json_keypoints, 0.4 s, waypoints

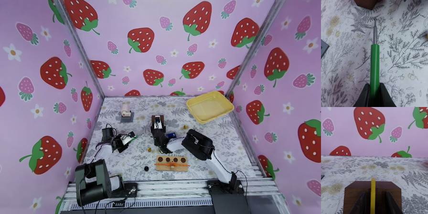R 418 75 104, 100 0 -7, 0 -100 2, 27. L 278 282 61, 50 -41 -76, -82 -50 -26, 13. Camera -128 76 911, 64 -2 -77, -3 -100 0
{"right": {"points": [298.3, 75.8, 112.5, 418.1, 98.8, 103.8, 417.9, 51.6, 104.7]}, "left": {"points": [218.1, 331.6, 152.9, 264.0, 273.8, 56.8, 291.5, 290.6, 65.6]}}

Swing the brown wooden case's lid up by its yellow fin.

{"right": {"points": [296.8, 78.7, 106.9, 416.5, 100.1, 102.4, 416.9, 59.7, 102.6]}, "left": {"points": [217.8, 331.6, 152.9, 269.2, 276.8, 58.7, 285.7, 286.8, 64.0]}}
